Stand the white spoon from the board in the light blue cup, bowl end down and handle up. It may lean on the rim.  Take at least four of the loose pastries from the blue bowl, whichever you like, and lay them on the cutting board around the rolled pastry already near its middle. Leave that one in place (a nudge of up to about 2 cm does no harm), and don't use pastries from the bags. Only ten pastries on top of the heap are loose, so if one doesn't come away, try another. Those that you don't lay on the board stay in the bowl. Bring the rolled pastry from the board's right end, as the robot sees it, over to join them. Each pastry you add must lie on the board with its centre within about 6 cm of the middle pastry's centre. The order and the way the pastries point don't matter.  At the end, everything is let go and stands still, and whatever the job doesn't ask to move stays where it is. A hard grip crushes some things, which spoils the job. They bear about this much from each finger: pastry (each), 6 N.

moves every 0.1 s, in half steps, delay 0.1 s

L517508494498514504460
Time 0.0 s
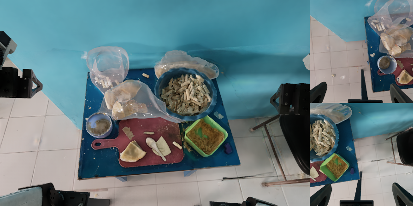C562 R587608307501589546600501495094 L413608315504590544600497496094

L535516488499528506460
L552524482497542510460
L562522477500550514465
L562516477504554516475
L558514475506554515492
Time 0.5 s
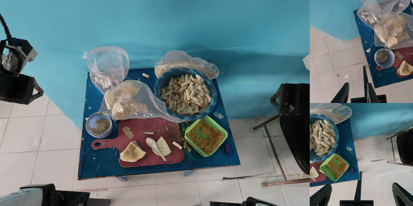C562 R587608307501589546600501495094 L420613314509592539598499480028

L556516478506554515500
L556518478506554515500
L558520479504554516500
L556520478504554516500
L554518480504554516500
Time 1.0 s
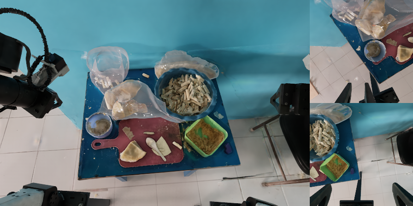C562 R587608307501589546600501495094 L434619308516593533583506444020

L552520478504552514500
L552520478504552514500
L554524478504554514500
L554524480504554516500
L556526480502554516500
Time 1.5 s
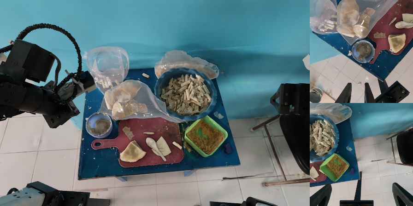C562 R587608307501589546600501495094 L445623304519594527558511420020

L554528482502554516500
L553534484500552516500
L553536484498552516500
L554534482498552516500
L556534482498554516500
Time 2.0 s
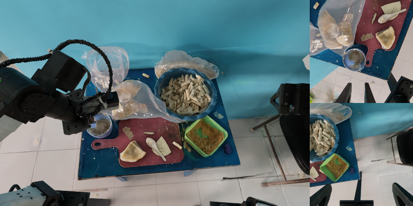C562 R587608307501589546600501495094 L457628300520596520527514405020

L556532480500554516500
L554532482500554516500
L554530482500554516500
L554528482500554516500
L557524484500554514500
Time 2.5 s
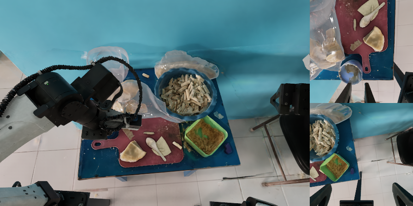C562 R587608307501589546600501495094 L468635296516598511492512401020

L559518485501556512500
L561516485501556512500
L559518483501556512500
L557520484501556512500
L553522484500556514500
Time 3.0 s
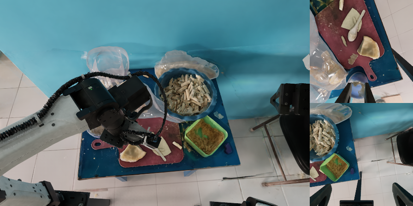C562 R587608307501589546600501495094 L480641292510599505459508409020

L551524486500556514500
L549530486500556514500
L545534487498558514500
L545540487498554514500
L545544489499548512500
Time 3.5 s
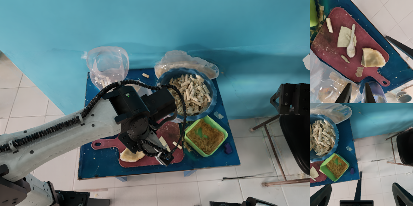C562 R587608307501589546600501495094 L491648290504600501431504428020

L545556491499534510500
L544558495501522506500
L540554500500512504500
L532548500502508502500
L524542499500506502500
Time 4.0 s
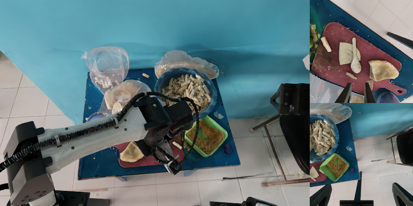C562 R587608307501589546600501495094 L500659290501600500420501440020

L518538498
L509538495499504506500
L503534494499504508500
L499532492497502508500
L495530491497502508500
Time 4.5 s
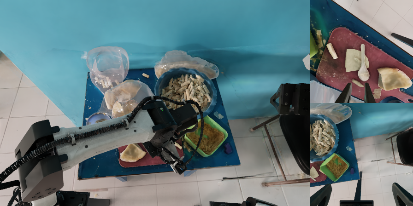C562 R587608307501589546600501495094 L504663291503600501420504441020

L493532491497502510500
L493534491497502510500
L491536489497502510500
L489532487497502510500
L487524487495502511500
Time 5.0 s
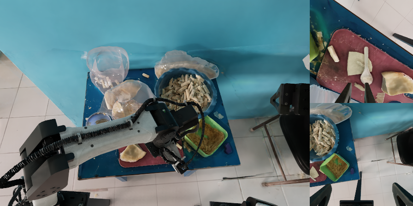C562 R587608307501589546600501495094 L506666292504600502420505441020

L487520487495502511500
L487520487495502511500
L487518487497502510500
L487518489497502510500
L487516489497502510500
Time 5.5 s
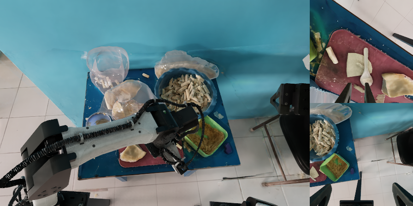C562 R587608307501589546600501495094 L506667291504600502419504441020

L487510491497500508500
L487504493497500506500
L487500493497500506500
L489500495
L494500497
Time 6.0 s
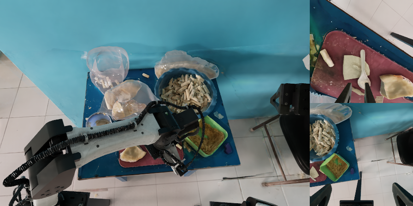C562 R587608307501589546600501495094 L505669290501600501419501441020

hold
hold
hold
L502498502
L504498502
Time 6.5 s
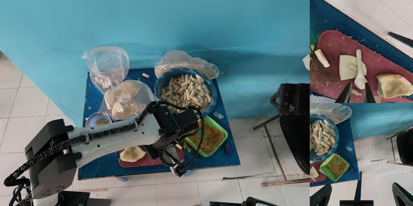C562 R587608307501589546600501495094 L504669290499600500419499442020

L504498502
L504498502
L504498502
L504498502
L504498502
L504498502
L504498502
L504498502
L506514495
L509528491
L509530491
L505540491
L501540494
L501540494
L501536494
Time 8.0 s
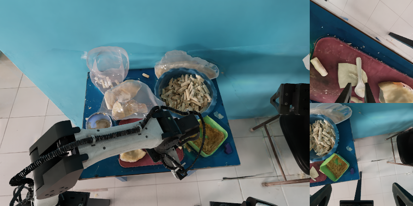C562 R587608307501589546600501495094 L505674288499600500418499442020

L502526496
L500524498
L500526498
L498530496
L496534496
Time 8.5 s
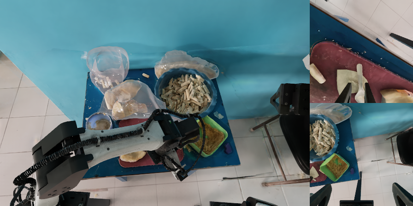C562 R587608307501589546600501495094 L506677288499600500418499442020

L496526496
L498520498
L498514498
L498512498
L496512498
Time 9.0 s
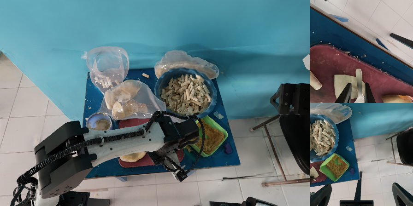C562 R587608307501589546600501495094 L506679288499600500418499442020

L496512498
L496512496
L498506498
hold
hold
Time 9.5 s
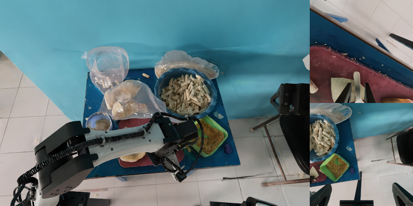C562 R587608307501589546600501495094 L506680287499600500419499442020

hold
hold
hold
L498500500500500500487
L498500500500500500487
L498500500500500500495
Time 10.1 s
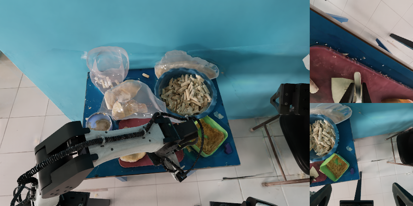C562 R587608307501589546600501495094 L506680287499600500419499441012

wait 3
L500484500
L500470500
L500456500
L500440502
L504432502
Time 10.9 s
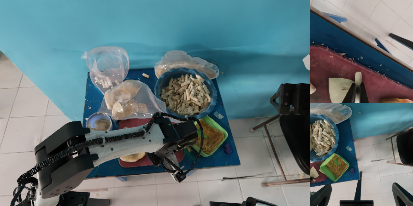C562 R587608307501589546600501495094 L505680287498600499419498441007

L504428504
L500438502
L500446500
L502450502503500494500
L504452502503500494500
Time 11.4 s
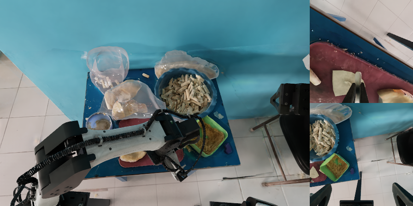C562 R587608307501589546600501495094 L505677287496600499419496441007

L506452503503500494500
L506452503503500494500
L506458503503500494500
L502472502
L498492500
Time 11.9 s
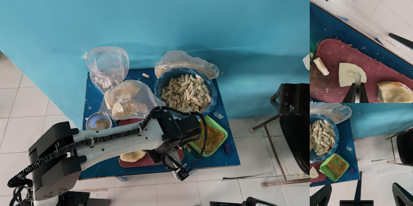C562 R587608307501589546600501495094 L506671287499600500419500441007

L498504500
L500506500
L502506502
L502506502
L502506500
L500508500
L500508500
L500508500
L500508500
L500508500
L500508500
L500508500
L500506500
L500506500
L500506500
L500506500
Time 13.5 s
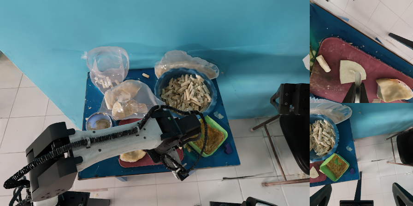C562 R587608307501589546600501495094 L505670287499600500419499441007

L502504500
hold
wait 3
L492480499497492490500
L486460498494484481500
L472438501489474471500
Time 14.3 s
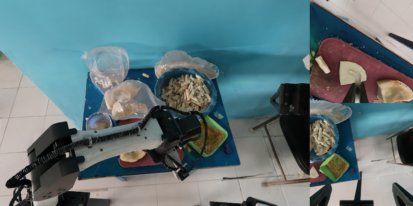C562 R587608307501589546600501495094 L505671287499600500419499441007

L472408503485466459500
L473394513484462451500
L473400513482462450500
L471414511481464452500
L469424514479464452500
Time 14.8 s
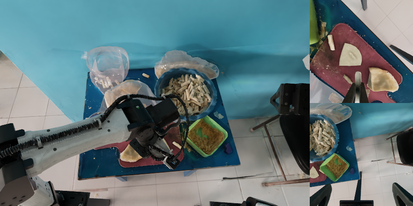C562 R587608307501589546600501495094 L497659290518598496434509425007

L468426520478464450500
L469426526480466448500
L465428532482468448500
L464430538484468447500
L458434541484470447500
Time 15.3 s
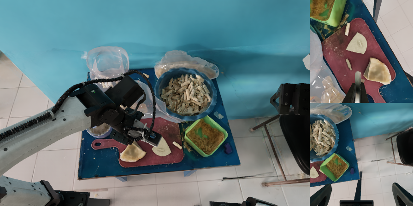C562 R587608307501589546600501495094 L487650296541591494458513410007

L457434543486472447500
L473444525491482455500
L474446521493484455500
L470448521493482453500
L461450527492476447500
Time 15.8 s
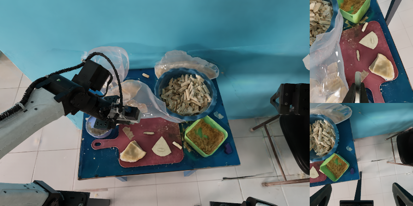C562 R587608307501589546600501495094 L477645305559580497481510402007

L455452529492472447500
L458460521494472444500
L458464519494472444500
L458478517496472444500
L460486517500474446500
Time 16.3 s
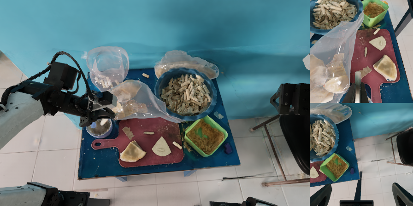C562 R587608307501589546600501495094 L464646311576565506507501400007

L477506511505486457500
L493512509511496469500
L503512510516502478500
L503518510512502483500
L501516506510502485500
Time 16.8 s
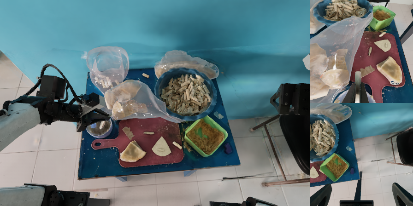C562 R587608307501589546600501495094 L459654312583554512517496402007

L503510506510502485500
L503506506510502485500
L502498504511502487500
L502496502509502487500
L502496502509502487500
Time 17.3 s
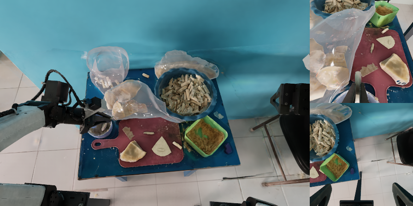C562 R587608307501589546600501495094 L459660313584553513517497401007

L502500500507502487500
L502502498505502487500
L502498498507502487500
L502492498507502487500
L500492498505502489500
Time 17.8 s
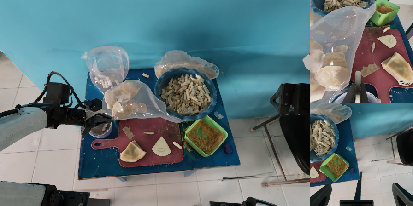C562 R587608307501589546600501495094 L460662313584552513517498401007

L500492498503502490500
L498492498503502490500
L498490496503500492500
L500492496503502492500
L500492496503502494500
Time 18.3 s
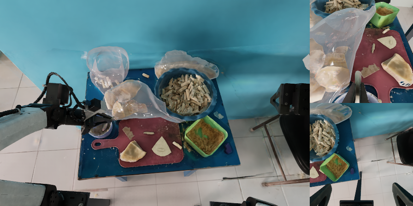C562 R587608307501589546600501495094 L460662313586550513517498401007

L502492498
L502494498
L502494500
L502496500
L500496502
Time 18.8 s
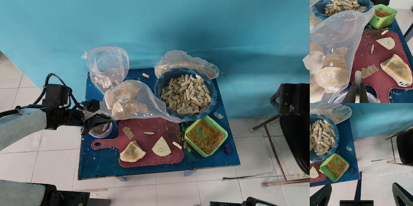C562 R587608307501589546600501495094 L460662313587548513516498401007

hold
hold
hold
R488508501499494494460 L500498502502500502517
R478518500499486488460 L500498502502500502517
R453532497496476486460 L500498500502500502510
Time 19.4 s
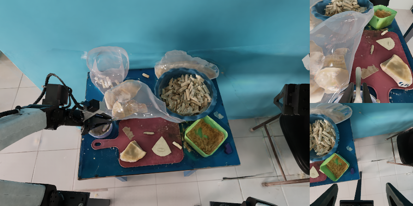C562 R585609307501589546600501496065 L460662313587548513516498401019

R441534491496470484464
R447524490500472486475
R447522490503472488492
R443526490501472488500
R441528493501472488500
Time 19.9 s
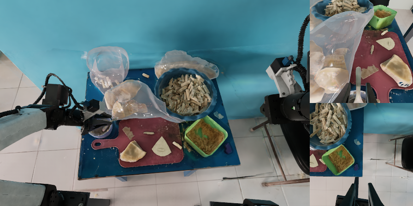C562 R574616306497591540599497514020 L460662313587548513516499401024

R439530493499470490500
R441532493499472490500
R443528492501472490500
R439530493501472490500 L490492499
R437532493501472492500 L482480498
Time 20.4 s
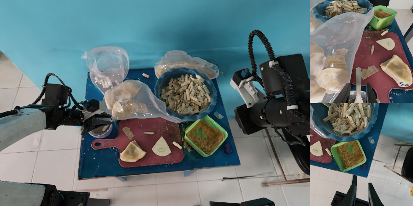C562 R558625302493594534592493539020 L460661313587547513515500401024

R441530495499474492500 L475474497
R437534497499476494500 L468462498496496500500
R434540499497476492500 L466456498496496502500
R427548498495474492500 L463450494494496503500
R429554496493474493500 L456446489491492507500
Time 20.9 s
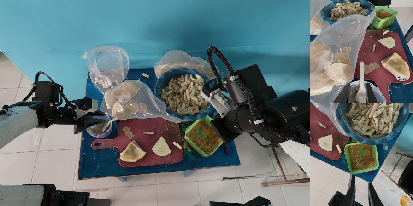C562 R544631300489595530580491559020 L454656313586549517518503402024

R431556496495476492500 L450442485487486511500
R433556493495476492500 L446442482484482516500
R437562497495476491500 L440440483482480518500
R444566500497476490500 L435442481480478518500
R454564503497478490500 L439448479480480516500
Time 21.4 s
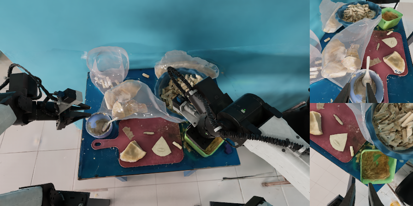C562 R530642297487597522567492574020 L444644314580555526528505404024

R460570504499486492500 L445454476478480517500
R467578508502492496500 L451458475478482517500
R471584507 L453462479480482516500
R479558508 L469476479483488510500
R481548512 L474480481485488508500
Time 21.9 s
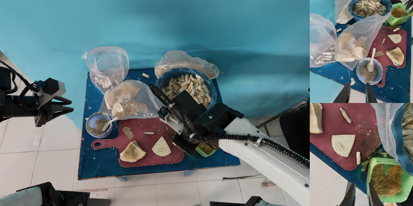C562 R523656296489598518560492580020 L434634313570563533539504408024

R483542514 L476482483485490508500
R489550507 L472476487487488510500
R492548505 L475474489489490507500
R498540500500502496500 L481480488489490505500
R502532498500502496500 L483484488489492505500
